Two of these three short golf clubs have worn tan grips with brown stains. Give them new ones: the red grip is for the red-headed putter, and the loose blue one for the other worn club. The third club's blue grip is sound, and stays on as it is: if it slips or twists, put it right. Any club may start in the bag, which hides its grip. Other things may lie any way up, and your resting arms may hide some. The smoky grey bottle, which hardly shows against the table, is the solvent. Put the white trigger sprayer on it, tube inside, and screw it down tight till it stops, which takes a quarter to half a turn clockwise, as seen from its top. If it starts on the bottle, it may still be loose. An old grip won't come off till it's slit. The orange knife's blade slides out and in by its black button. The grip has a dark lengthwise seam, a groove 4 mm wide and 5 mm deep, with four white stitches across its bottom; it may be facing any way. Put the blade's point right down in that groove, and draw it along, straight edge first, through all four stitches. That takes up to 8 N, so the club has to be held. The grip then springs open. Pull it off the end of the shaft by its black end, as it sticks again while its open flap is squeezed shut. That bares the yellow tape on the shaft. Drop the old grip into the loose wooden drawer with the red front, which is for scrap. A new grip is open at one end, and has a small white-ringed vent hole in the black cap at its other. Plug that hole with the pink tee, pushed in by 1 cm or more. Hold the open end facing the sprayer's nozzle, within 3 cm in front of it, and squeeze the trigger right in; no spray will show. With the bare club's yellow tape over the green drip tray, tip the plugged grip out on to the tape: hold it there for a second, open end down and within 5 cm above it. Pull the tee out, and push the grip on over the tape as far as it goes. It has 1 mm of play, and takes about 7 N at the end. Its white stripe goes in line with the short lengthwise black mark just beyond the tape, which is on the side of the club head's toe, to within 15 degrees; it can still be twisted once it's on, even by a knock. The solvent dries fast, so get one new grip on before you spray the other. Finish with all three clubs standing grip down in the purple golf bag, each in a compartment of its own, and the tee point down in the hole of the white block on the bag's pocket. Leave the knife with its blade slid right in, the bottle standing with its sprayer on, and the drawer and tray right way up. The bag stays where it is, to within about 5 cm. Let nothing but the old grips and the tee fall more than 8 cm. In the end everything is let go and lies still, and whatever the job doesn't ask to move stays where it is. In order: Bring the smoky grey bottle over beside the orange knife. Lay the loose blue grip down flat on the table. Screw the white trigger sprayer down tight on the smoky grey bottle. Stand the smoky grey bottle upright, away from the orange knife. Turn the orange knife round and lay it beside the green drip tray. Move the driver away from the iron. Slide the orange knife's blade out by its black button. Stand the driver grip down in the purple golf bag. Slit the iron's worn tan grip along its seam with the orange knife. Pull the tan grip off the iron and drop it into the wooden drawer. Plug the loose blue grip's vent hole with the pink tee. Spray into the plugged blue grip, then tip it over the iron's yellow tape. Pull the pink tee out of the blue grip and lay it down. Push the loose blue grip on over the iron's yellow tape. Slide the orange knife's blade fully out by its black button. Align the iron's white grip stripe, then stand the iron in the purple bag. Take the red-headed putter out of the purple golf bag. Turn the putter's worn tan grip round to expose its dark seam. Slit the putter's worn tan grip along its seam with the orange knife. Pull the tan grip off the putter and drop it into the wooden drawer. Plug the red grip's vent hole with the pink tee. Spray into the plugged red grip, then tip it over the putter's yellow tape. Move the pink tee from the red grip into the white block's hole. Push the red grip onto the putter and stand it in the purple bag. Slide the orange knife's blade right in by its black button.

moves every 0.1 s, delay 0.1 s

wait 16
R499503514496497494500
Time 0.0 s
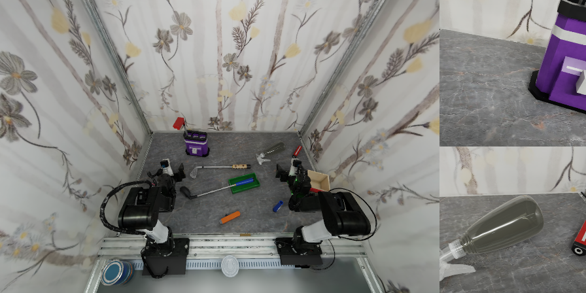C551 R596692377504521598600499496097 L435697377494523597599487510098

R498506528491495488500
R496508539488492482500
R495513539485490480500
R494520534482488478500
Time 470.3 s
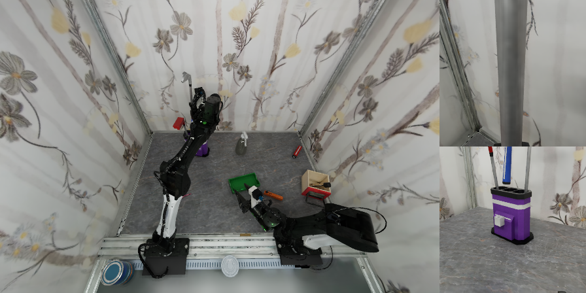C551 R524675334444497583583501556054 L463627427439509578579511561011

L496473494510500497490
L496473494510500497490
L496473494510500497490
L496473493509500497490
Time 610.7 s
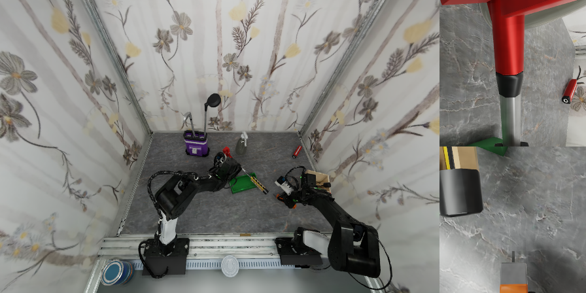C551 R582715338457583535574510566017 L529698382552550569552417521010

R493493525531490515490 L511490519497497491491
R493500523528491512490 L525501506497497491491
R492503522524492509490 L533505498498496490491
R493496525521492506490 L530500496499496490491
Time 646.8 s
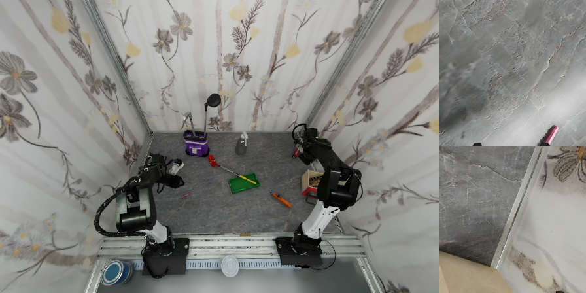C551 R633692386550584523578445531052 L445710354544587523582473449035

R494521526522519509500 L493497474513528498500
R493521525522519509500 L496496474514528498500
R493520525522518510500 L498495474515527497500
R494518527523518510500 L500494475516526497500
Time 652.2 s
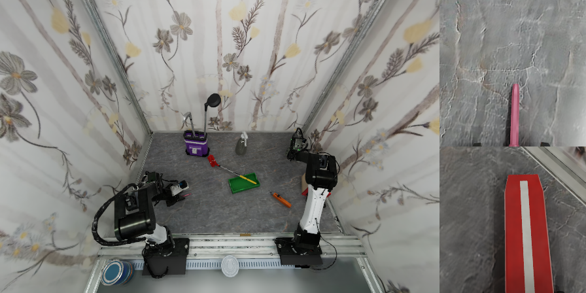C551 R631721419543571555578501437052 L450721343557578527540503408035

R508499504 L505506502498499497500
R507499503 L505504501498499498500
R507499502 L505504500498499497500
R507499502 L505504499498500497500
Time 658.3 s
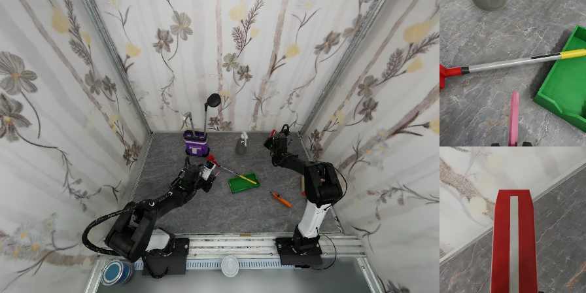C551 R578685420504542591582551473027 L496695359562553558572489432014

R472452491518495510490 L510466511510490485490
R472452488518494511490 L511464509509490484490
R468450483518493512490 L516460505509491481490
R474455487516494509490 L511464507509491485490
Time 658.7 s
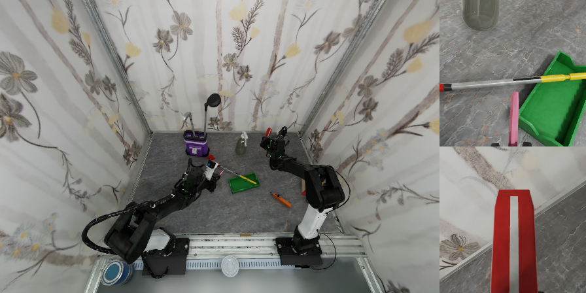C551 R568680416494534594579559483027 L502691358566545560573480434014

R475452486517494510490 L509463507509491484490
R475452483517494512490 L509462506508491482490
R470452477517493513490 L512460502507492480490
R466449474518491514490 L513457500507492478490
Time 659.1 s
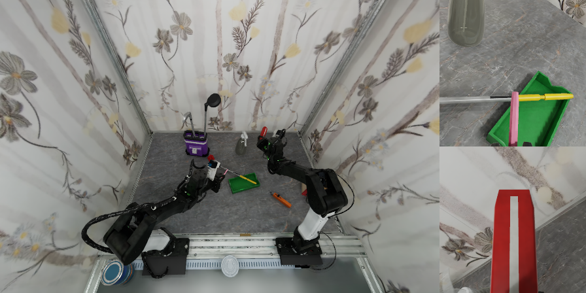C551 R559673412486525596574567494027 L507686356570536561571471436014

R467447472518490515490 L512455499506492477490
R471447472518491515490 L510455499506492477490
R473448470517491515490 L508455498505492476490
R473449467517490516490 L507456497504493476490
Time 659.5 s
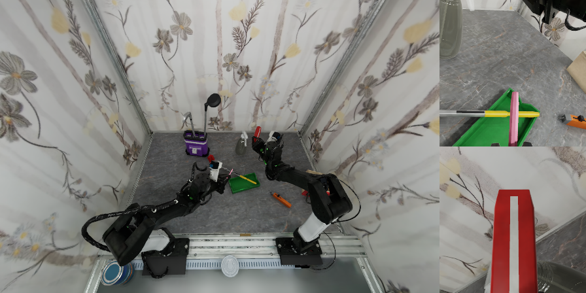C551 R549665404474514595566575507027 L514679352575525561566458437014

R475451466517490516490 L506457496504493476490
R477451464516490516490 L505456495503494476490
R478451463516489516490 L504455493503494475490
R481452463515490516490 L502456494503494476490
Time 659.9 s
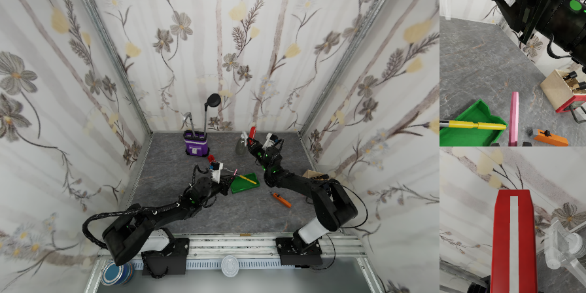C551 R540658395462503593555581520027 L519673347579515560557445439014

R482452460515489517490 L501456493502495475490
R483454458515489517490 L499456492501495475490
R486456459514489516490 L498457492501496476490
R488456457514488517490 L497457491500496475490
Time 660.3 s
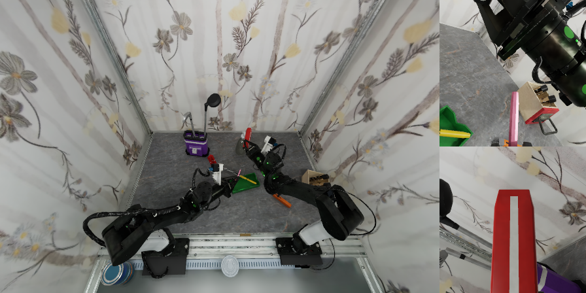C551 R532651384452491587542585531027 L523667342581504558546434441014

R490455455514488517490 L496458490499497475490
R491458455513488517490 L495461491499497476490
R492458453513488517490 L494460490498497475490
R495460454512488517490 L493460490498497475490
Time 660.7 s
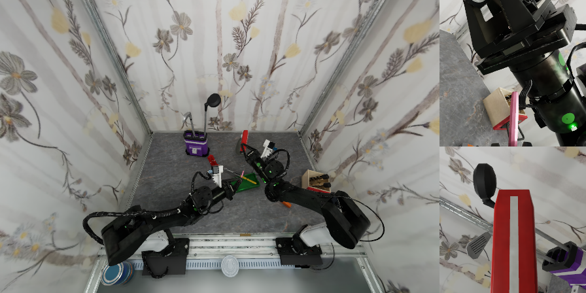C551 R527645373444479580526587541027 L525661337583494556532424443014

R498463456511489516490 L491462491498498477490
R502468467510492513490 L489466496499496481490
R503471471509493512490 L488468498500496482490
R504475473508493510490 L489472497500496484490
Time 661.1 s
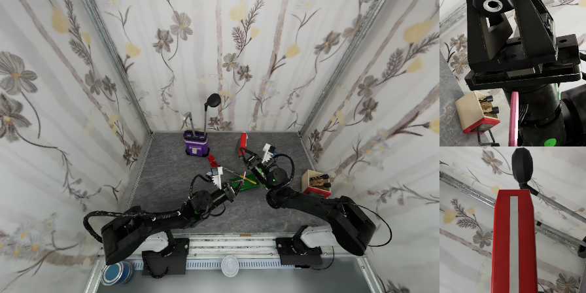C551 R525639364440469574513587547027 L526656333583485554520418447014

R504478475507494509490 L489476499501496486490
R505478476508495508490 L489477499501496487490
R505479478507496508490 L488477500501495487490
R505481479507496507490 L489478500501496488490
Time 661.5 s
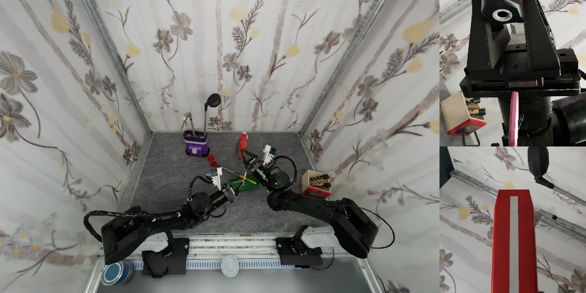C551 R524637360438465570507587549027 L527654331583482553514415449014

R505481480507496507490 L488478501501496488490
R506481480507496507490 L488478501501495488490
R506483482506497507490 L488479501502495489490
R506483482506497506490 L489480501502495490490
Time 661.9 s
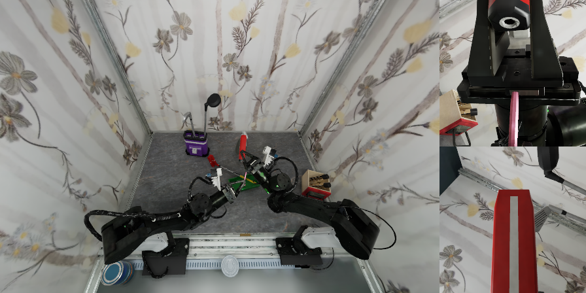C551 R524636357436463568503586550027 L527652330583479552510414450014

R506483483506497506490 L488480502502495490490
R507484485506498506490 L488481502502495491490
R507485485506498506490 L488481502502495491490
R507486487505499505490 L488482503502495491490
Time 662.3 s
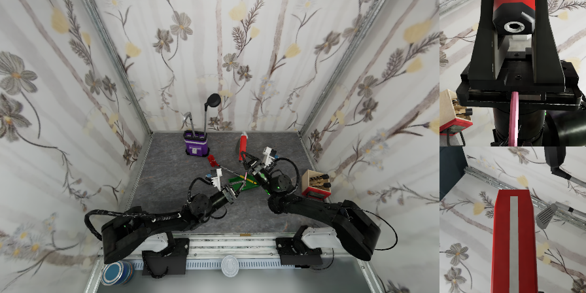C551 R524635356436461566501586551027 L527651329583478552508413451014

R506487488505499504490 L488483504502495492490
R506487489505499504490 L489484504502494492490
R507488490505499504490 L489484504503494493490
R507488490505499504490 L489484504503494493490
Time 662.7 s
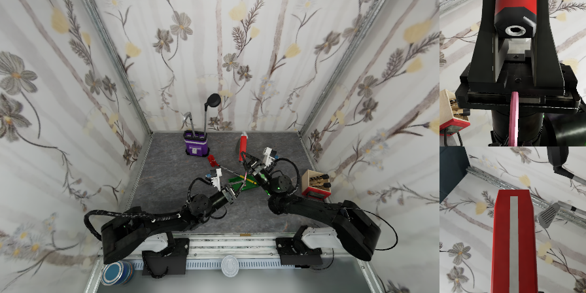C551 R524635355436461566500586551027 L527651329582477552507413451014

R507488490505499504490 L489485504503495493490
R507488490505500504490 L489484504503495493490
R507488491505500504490 L489484504503495493490
R506489492504500503490 L488485505503494493490
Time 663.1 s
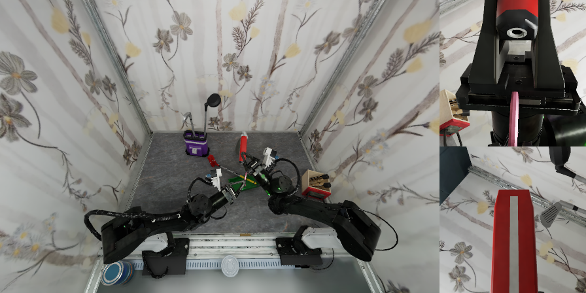C551 R524634354436459565499585552027 L527651329582477552507413451014

R505490493504500503490 L488485505503494493490
R505491493503500503490 L488485505503494493490
R504492494503500502490 L489485505503494493490
R504492494503500502490 L489485505503494493490
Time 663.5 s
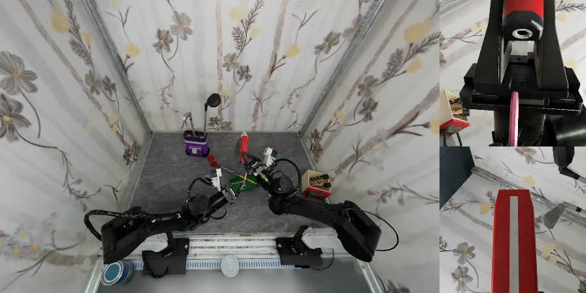C551 R524634354436459565498585553027 L526651329582477552507413451014

R504492494503500502490 L490486504503495494490
R504492494503500502490 L491488503502496495490
R504492494503500502490 L492489503502496495490
R504493494503500502490 L492489503502496495490
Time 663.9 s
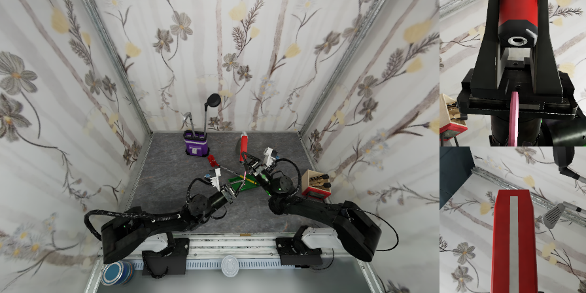C551 R525633354436458565498585553027 L526650330581475553506413451014

R504494494503500502490 L492489503502496496490
R502496496 L492489503502497496490
R501498497 L493490503502497496490
R501498498 L493491503502496496490
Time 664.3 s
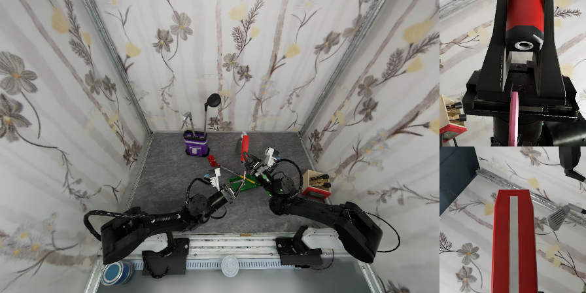C551 R525632353437456564497584554027 L526649330581475553505413450014

R501498498 L494491503502496496490
R500498498 L493491503502496496490
R501498498 L493491503502497496490
R501498498 L493491503502497496490
R501499498 L493491503502497496490
R501498498 L493491503502496496490
R501498498 L493491503502496496490
R501499498 L493492503502496496490
R500499498 L493491503502497496490
R500499498 L493491503502497496490
R500499498 L494491503502497496490
L493491503502496496490
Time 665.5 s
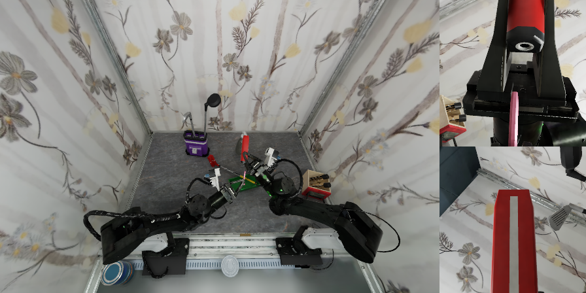C551 R525632353437456564497584555027 L526649330581475553505413450014

L493491503502496496490
L493491503502496496490
L494491503502497496490
L494491503502497496490
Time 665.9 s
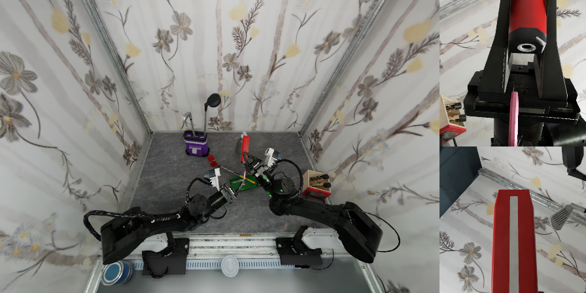C551 R525632352437455563496583555027 L526649330581475553506413450014

L494491503502497496490
L493491504502496496490
L493491504502496496490
L494492503502497497490
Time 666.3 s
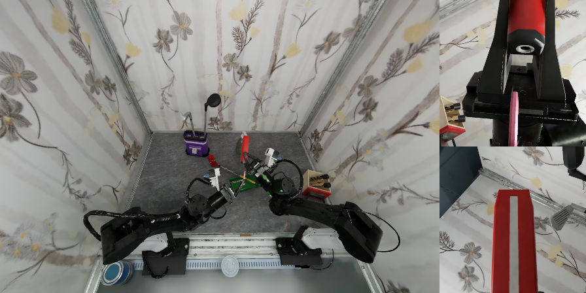C551 R525632352437455563496583555027 L525649330580474553505413450014

L495494503501497497490
L495494502501497498490
L495494502501497498490
L495494502501497498490
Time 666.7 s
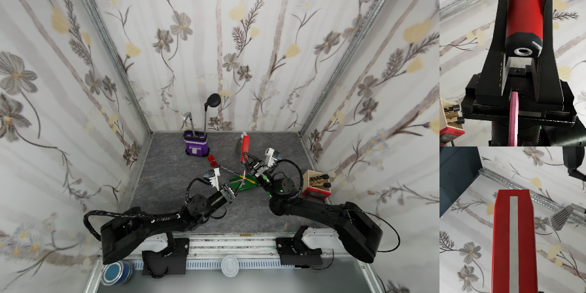C551 R525632352437455563497583555027 L525649330580473554505413450014

L495494502501498498490
L496494502501498498490
L496495502501498498490
L496495502501498498490
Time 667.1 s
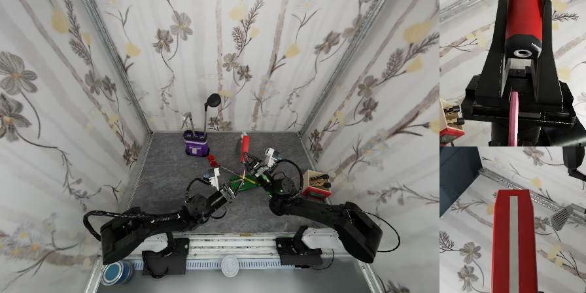C551 R525632352437455563497583555027 L525648330580473554505413450014

L495495502501497498490
L496495502501498498490
L495495502501498498490
L496495502501498498490
L496495502501498498490
L496495502501498498490
L496495502501498498490
L496495502501498498490
L496495502501498498490
L496495502501498498490
L497495501501498498490
L497496500
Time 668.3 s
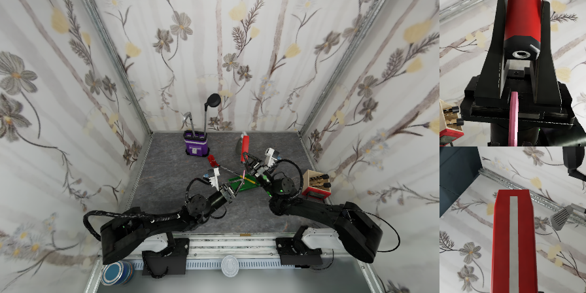C551 R525632352437455563497583555027 L525648330579472555504414450014

L498497500
L498498500
hold
hold
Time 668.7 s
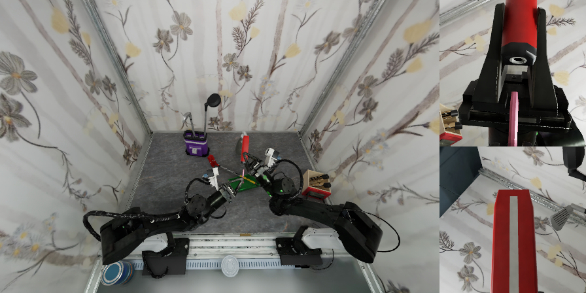C551 R525632352437455563497583555027 L524647330578471555504414450014

hold
L500498502
L501497504
L502496505502500500490
L503495507
L503494508502499499490
L506494508
L507492507
L506490508503500499490
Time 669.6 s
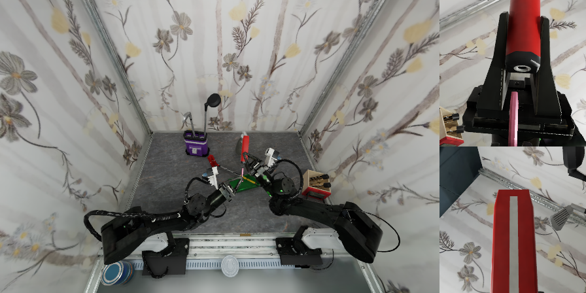C551 R525632352437455563497583555027 L524647332577471557505414450014

L505491506503501499490
L506494504
L506495502
L506495501
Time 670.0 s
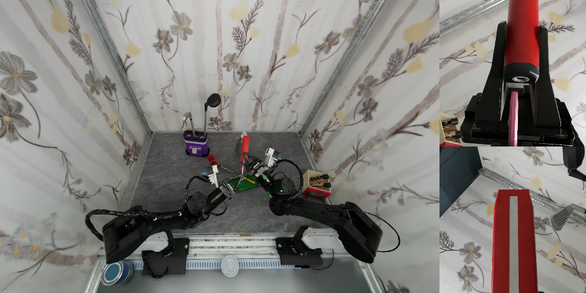C551 R525632352437455563497583555027 L524646334577470557504414449014

L506495502
L506495502
L506495502
L505495502
L505495502
L505495502
L505495502
L505495502
L505495502
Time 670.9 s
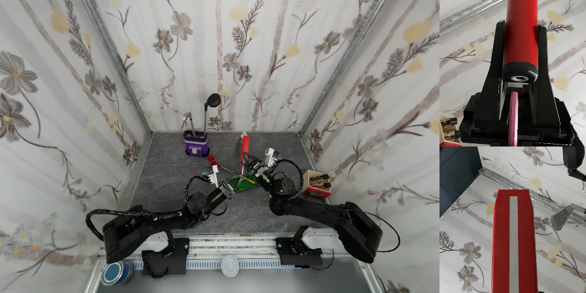C551 R525632352437455563497583555027 L524646334577469556504414449014

L505496501
L503499501
hold
hold
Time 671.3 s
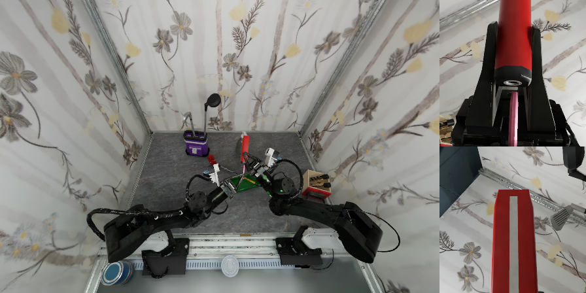C551 R525632352437455563497583555027 L525645334577469555503415448014

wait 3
L500500501
L499500502
L499500502
hold
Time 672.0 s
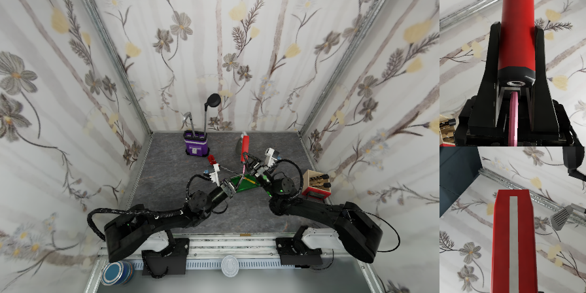C551 R525632352437455563497583555027 L525645335577469555504415447014

hold
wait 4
L500499501
L500498502
L500498503
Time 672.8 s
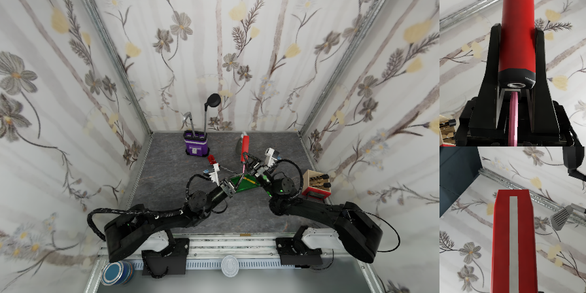C551 R525632352437455563497583555027 L525645335577469555503415447014

L500499503
L501500503
L501500502
L502500503
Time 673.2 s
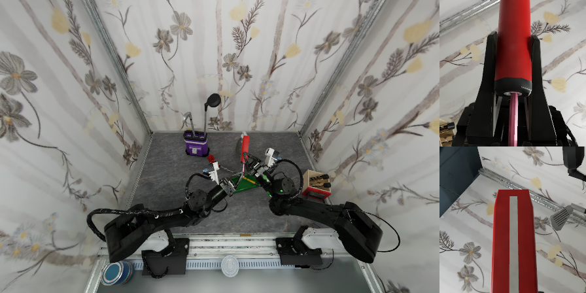C551 R525632352437455563497583555027 L525644336577468555503416446014

L502500503
L502500503
L502500502
L501501501
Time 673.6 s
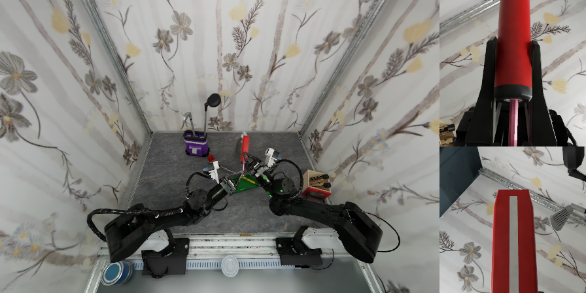C551 R525632352437455563497583555027 L525643337577468555504416446014

hold
hold
hold
hold
hold
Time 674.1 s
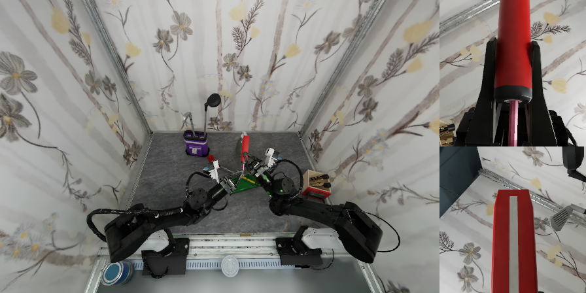C551 R525632352437455564497583555027 L525643337577468555503416447014

L501500503
L502498505
L502497507
L501496508
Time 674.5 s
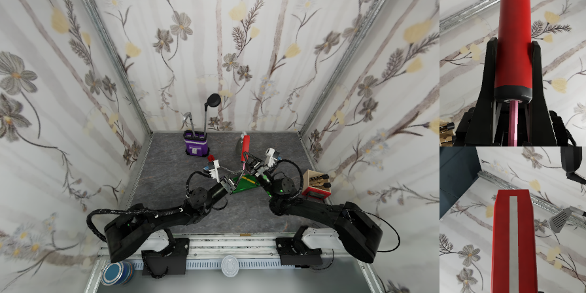C551 R526632353438455564497583555027 L525643338577469555503415447014

R499500499 L502496507
L502497506
L502498504
L502500502
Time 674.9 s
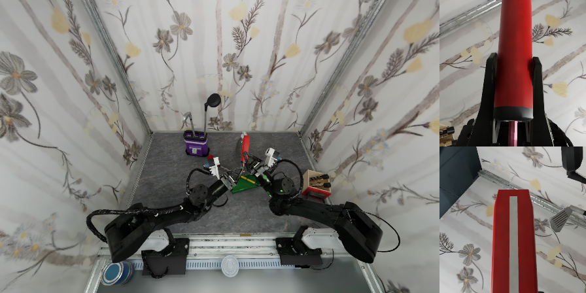C551 R526632353437455564497583555027 L525641340577469556503415447014

hold
hold
L502501500
L502502500
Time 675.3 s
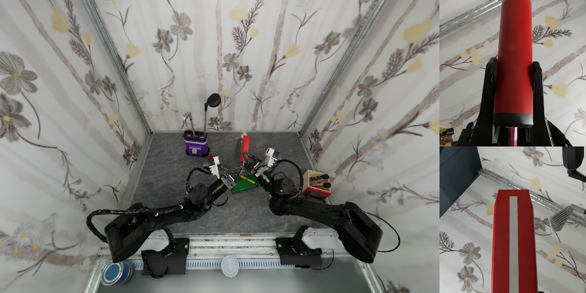C551 R525632352437455563497583555027 L525641340577468556503415447014

L502502499
L501502499
L501502499
L501502499
L502502499
L502502499
L502502499
L502502499
L501502499
L501501499
L501501499
L501501499500500500521
L501501499500500500521
L501501499500500500517
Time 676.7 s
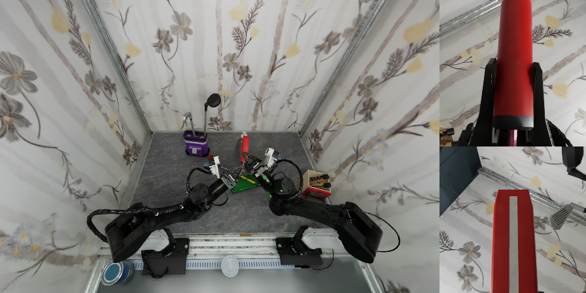C551 R525632352436456563497583555027 L525641341577469556503415448033

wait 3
L486504494501499501500
L473508488502499502500
L474509487
L482501506505500506500
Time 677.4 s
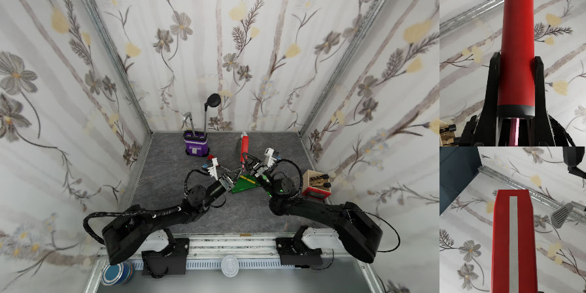C551 R525632352436456563496583555027 L520642338577468555503415447033

L493497526507500512500
L498499531507500514500
L501496531507502515500
L502500531507504516500
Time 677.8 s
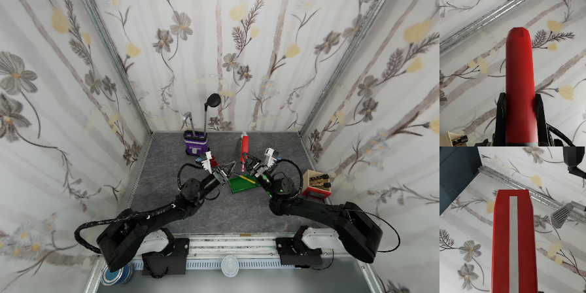C551 R525632352436456563496583555027 L517638347578470555511420441033

L499500537506503516500
R501510510496498498490 L498503536506503517500
R501521520493496495490 L499505532506504517500
R501531528490494493490 L499507530506504517500
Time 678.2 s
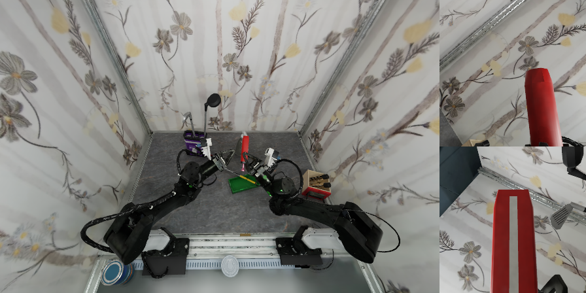C551 R527632354437456564497584554027 L515636361581477553521426436033

R498540530487491492490 L501512529507503517500
R496543528485489492490 L503515528507503518500
R497539525486488493490 L504517526507502517500
R501536523485488495490 L506520527508502518500
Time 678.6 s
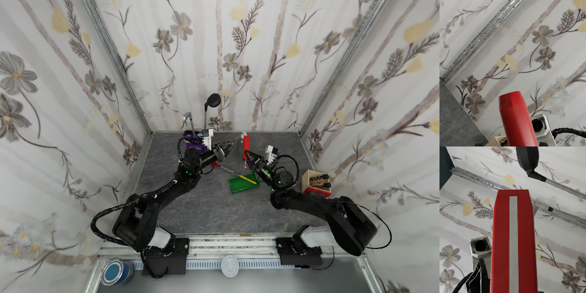C551 R530645365432470567501591542027 L515638371585486550530434431033

R504536522485488496490 L508522527509502518500
R504535520485489497490 L509524526509502517500
R506536518483489498490 L509527527510502518540
R509536517482489498490 L508529528511502518540
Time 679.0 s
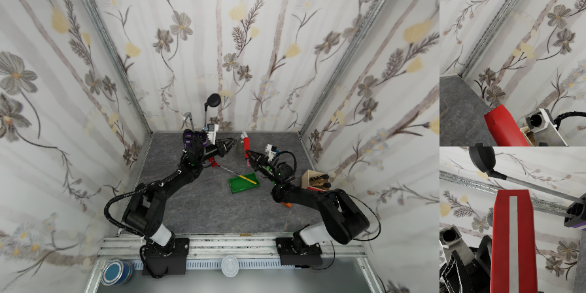C551 R534656372427483566502596527027 L519644380588496547537445426052

R510531515484490499490 L507526526510502517540
R510530512485491500490 L506529528511503517524
R508528509485491501490 L506531529512504518515
R506523507488492501490 L504529526510504516500
